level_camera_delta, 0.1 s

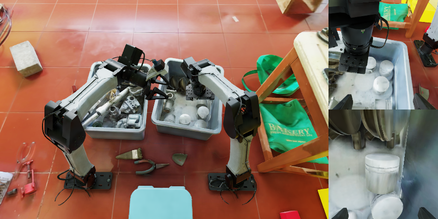R 184 798 487, 26 96 10, 96 -25 -13, 81. L 12 646 434, 89 44 -14, -9 -14 -99, 72. Camera 903, 1 88 47, 100 -1 0

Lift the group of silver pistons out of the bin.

R499502511507503500501 L506503498499504498501
